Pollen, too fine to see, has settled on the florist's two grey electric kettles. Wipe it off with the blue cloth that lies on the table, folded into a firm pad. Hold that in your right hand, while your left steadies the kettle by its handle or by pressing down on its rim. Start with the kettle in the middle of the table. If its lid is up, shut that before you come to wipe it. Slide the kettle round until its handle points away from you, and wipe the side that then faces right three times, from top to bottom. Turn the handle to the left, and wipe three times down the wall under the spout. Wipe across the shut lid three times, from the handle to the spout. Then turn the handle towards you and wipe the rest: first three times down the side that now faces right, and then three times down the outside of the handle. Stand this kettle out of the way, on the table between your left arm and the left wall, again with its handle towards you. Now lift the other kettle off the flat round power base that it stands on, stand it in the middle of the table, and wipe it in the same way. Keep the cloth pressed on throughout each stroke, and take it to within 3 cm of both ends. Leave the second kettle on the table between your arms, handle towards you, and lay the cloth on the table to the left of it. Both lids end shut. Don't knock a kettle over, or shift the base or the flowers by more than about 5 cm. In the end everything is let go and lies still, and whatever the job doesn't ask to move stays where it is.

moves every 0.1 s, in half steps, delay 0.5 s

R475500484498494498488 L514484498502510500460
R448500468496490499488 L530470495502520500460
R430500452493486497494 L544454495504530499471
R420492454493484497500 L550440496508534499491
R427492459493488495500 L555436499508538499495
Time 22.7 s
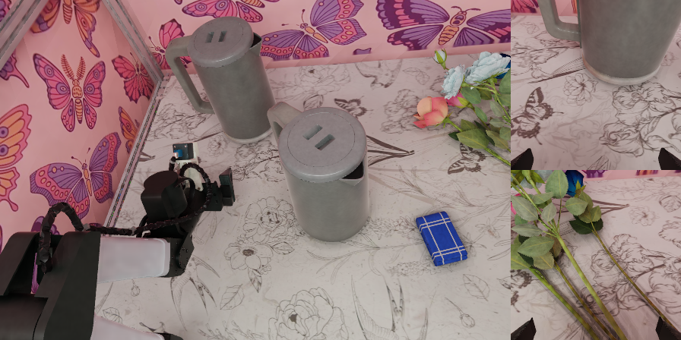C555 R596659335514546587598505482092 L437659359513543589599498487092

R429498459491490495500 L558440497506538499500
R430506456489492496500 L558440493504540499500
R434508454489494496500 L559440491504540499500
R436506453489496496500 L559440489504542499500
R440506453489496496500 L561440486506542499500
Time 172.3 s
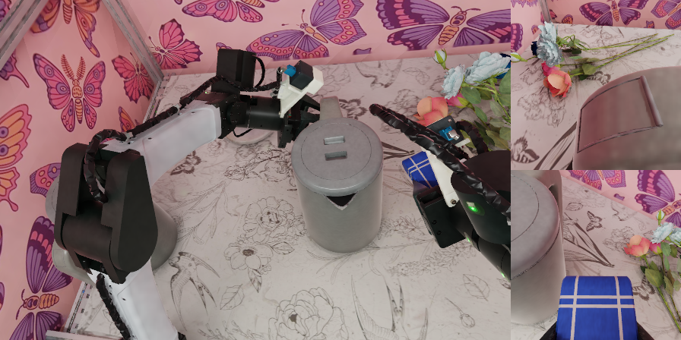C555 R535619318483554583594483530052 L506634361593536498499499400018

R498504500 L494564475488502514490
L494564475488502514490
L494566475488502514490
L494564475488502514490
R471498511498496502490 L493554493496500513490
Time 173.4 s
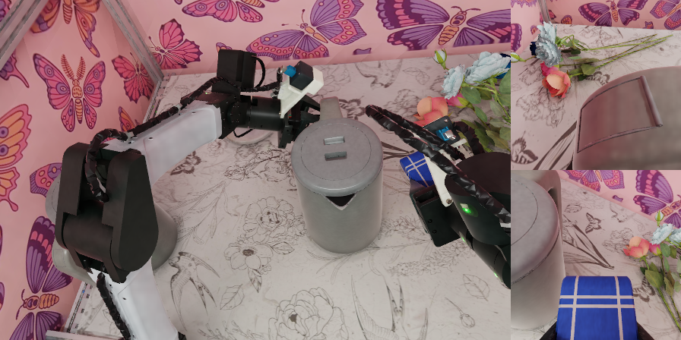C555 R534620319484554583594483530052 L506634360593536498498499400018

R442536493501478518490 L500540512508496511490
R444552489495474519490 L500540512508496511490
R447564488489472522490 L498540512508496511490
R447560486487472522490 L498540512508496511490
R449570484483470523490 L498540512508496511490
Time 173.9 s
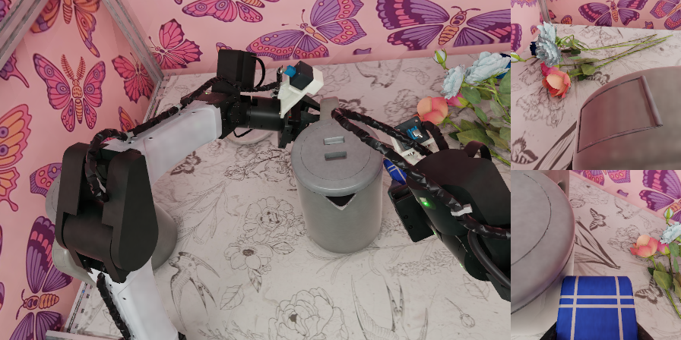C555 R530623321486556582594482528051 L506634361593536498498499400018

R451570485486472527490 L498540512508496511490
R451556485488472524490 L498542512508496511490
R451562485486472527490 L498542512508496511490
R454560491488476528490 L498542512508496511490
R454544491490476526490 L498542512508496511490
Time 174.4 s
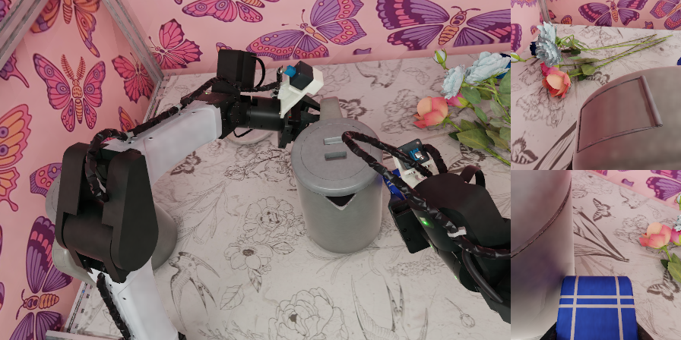C555 R530635321484556581595486528051 L506634360593536498498499400018

R456550489490476526490 L496542513508496511490
R456550493493478530490 L496542513508494511490
R456538493494478527490 L496540513508496511490
R457544495494478523490 L496542513508496511490
R460540500499482522490 L496540513508496511490
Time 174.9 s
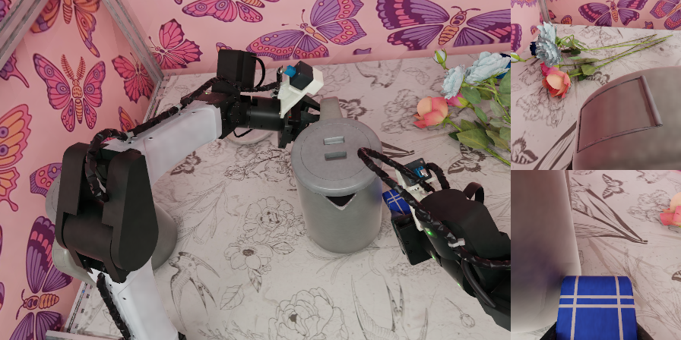C555 R530652320477561576595496532051 L506634361593535498498499400018

R460536500501482522490 L496542513508494511490
R459526498503482520490 L496542513508494511490
R489494508506490515490 L494542515508494511490
R521476517509498509490 L490542516508494511490
R548474519509504503490 L488542516508494511490
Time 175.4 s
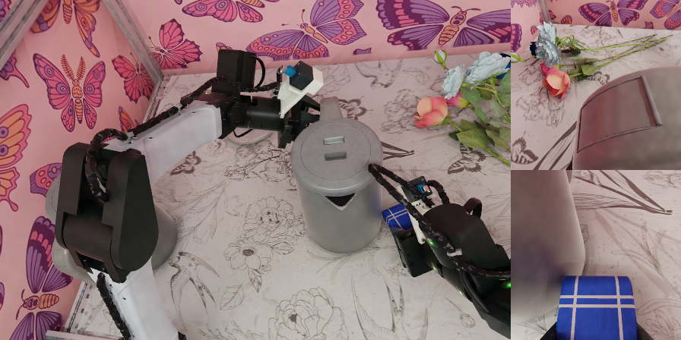C555 R531663319473563572594503533051 L506634361593535498498499400018

R543446513508504499490 L488542516508494511490
R523418506508500499490 L490542516508494511490
R508404501506494497490 L488542516508494511490
R502404500504494489490 L488542516508494511490
R503412495503496483490 L490544516508494511490
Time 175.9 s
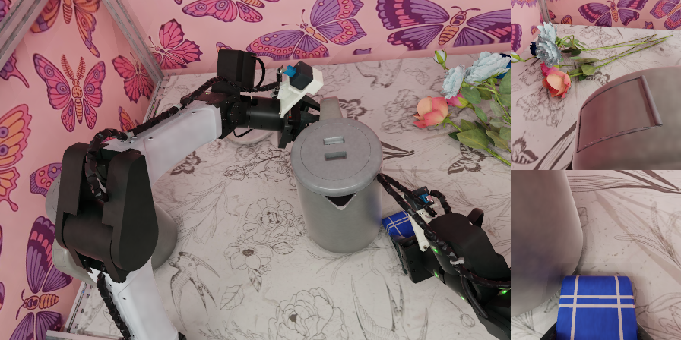C555 R532670319470563572594507534051 L506634361593535498498499400018

R507420493502498477490 L488542516508494511490
R504420489502500475490 L488542516508494511490
R505416491504500475490 L488542516508494511490
R503412493506502475490 L488542516508494511490
R501410494504502477490 L488542516508494511490
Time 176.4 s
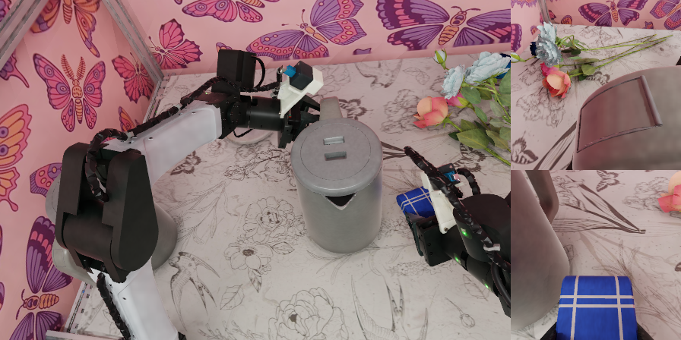C555 R536651322472555578595504531051 L506634361593535498498499400018

R495410495504502477490 L488542516508494511490
R493410493503504479490 L488542516508494511490
R477420494502500486490 L490542516508494511490
R463434494498496490490 L492542515508494511490
R471464495495496493490 L492542515508494511490
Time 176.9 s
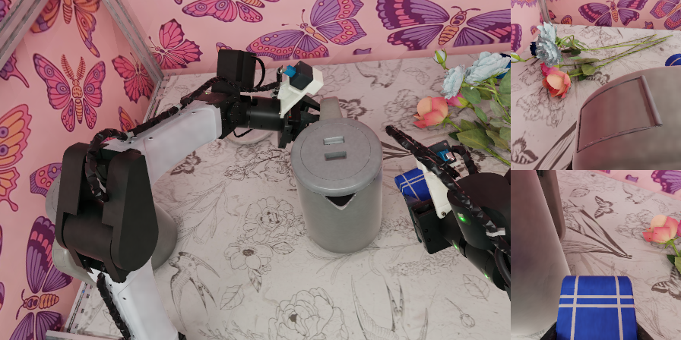C555 R535636322477554581595494531051 L506634361593535498498499400018

R454484489494488503490 L498540512508496511490
R431490485496478515490 L502540510507496509490
R435520486496476515490 L500540510507496509490
R439550485494474513490 L500540510508496511490
R439554485494472513490 L500540510508496511490
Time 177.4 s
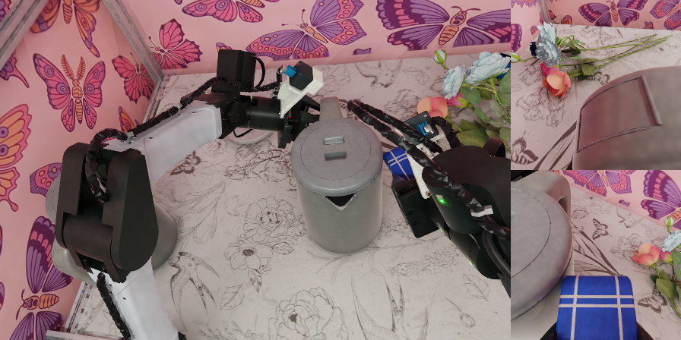C555 R530620322483553583594484530051 L506634361593535498498499400018

R440572481488470514490 L500540510508496511490
R444576480485468519490 L500540512508496511490
R444568479485468521490 L500540510508496511490
R446576478481468521490 L498540512508496511490
R449576482484470525490 L498540512508496511490
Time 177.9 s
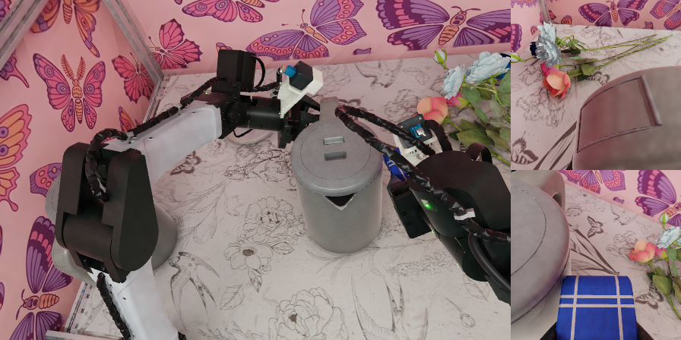C555 R530625322487553584595483526051 L506634361594535498498499400018

R447558484486470525490 L498540512508496511490
R447564484486470527490 L498540512508496511490
R450560490486474528490 L498540512508494511490
R449544488490474526490 L498540512508494511490
R451550487488474528490 L498540512508494511490
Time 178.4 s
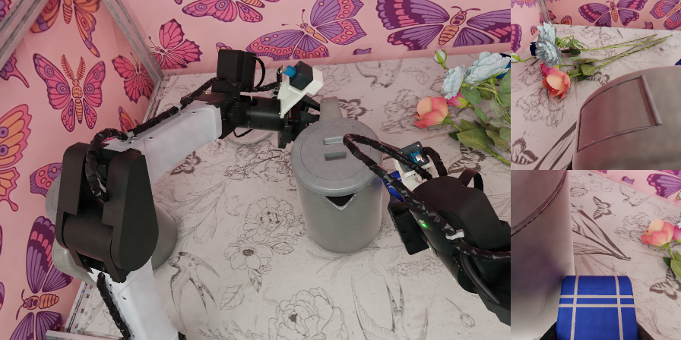C555 R530639322483556581595488528052 L506634361594535498498499400018

R454552491491476530490 L496540513508496511490
R452542491492476528490 L498540512507496509490
R452548489494476523490 L496540513507496509490
R454544493498478523490 L496542513508494511490
R455538495499478522490 L496542513508494511490
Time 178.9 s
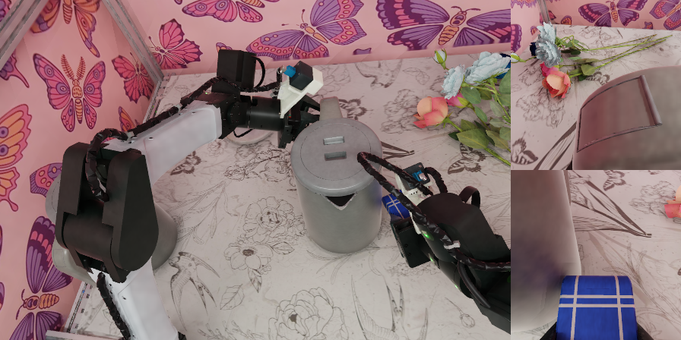C555 R530653321478561576595497531051 L506634361594535498498499400018

R453528497501478520490 L496542513508494511490
R472496504505484517490 L494542513508494511490
R489478510508490515490 L494542513508494511490
R502478510506492511490 L492542513508494511490
R507478509505494507490 L492542513508494511490
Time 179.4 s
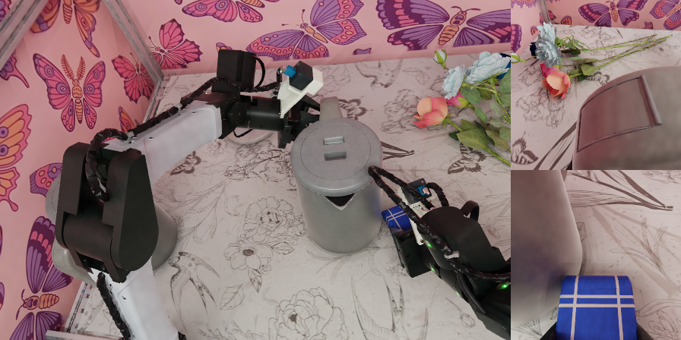C555 R530666319473564572595503532051 L506634361594535498498499400018

R511478508505496503490 L492542513508494511490
R513478506504496501490 L492542513508494511490
R513484504504498501490 L492542513508494511490
R514488500 L490542516508494511490
R514492500502498500490 L490542516508494511490
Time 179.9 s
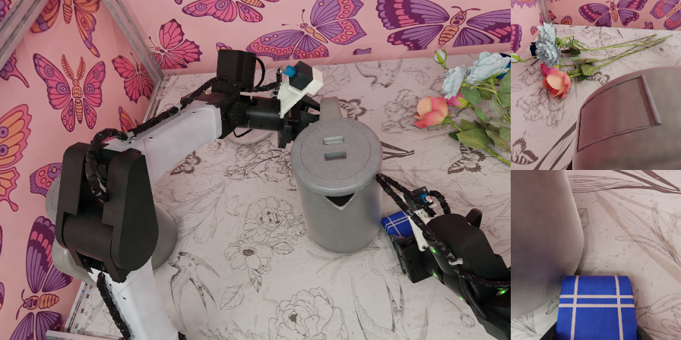C555 R531670319469563572594507534051 L506634361594535498498499400018

R515486504504498499490 L490542516508494511490
R509486503 L490542516508494511490
R505488503 L490542516508494511490
R500488502 L490542516508494511490
R498488502 L490542516508494511490
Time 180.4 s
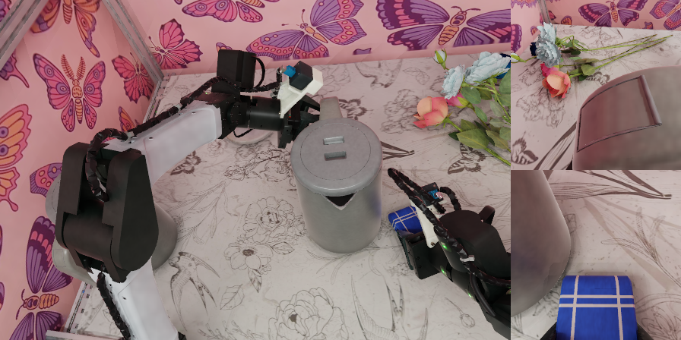C555 R535669320471561573595507532051 L506634361594535498498499400018

R498488502 L490542516508494511490
R498488502 L490542516508494511490
R498488502 L490542516508494511490
R498488502 L490542516508494511490
R498488502 L490542516508494511490
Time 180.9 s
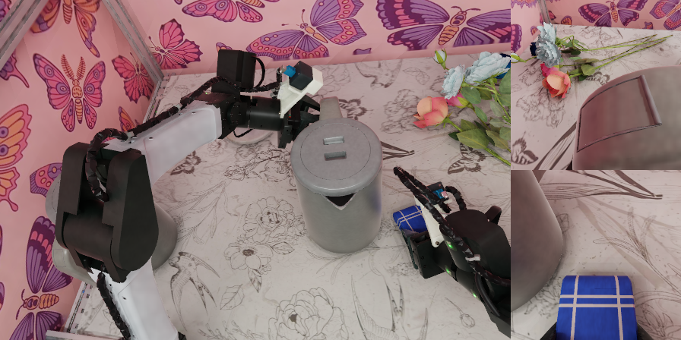C555 R536668320471561574595506531051 L506634361594535498498499400018

R496490501 L490544516508494511490
R496494499 L490542516508494511490
L490544516508492511490
L490544516508492511490
L490544516508494511490
L490542516508494511490
L490542516508494511490
L490542516508494511490
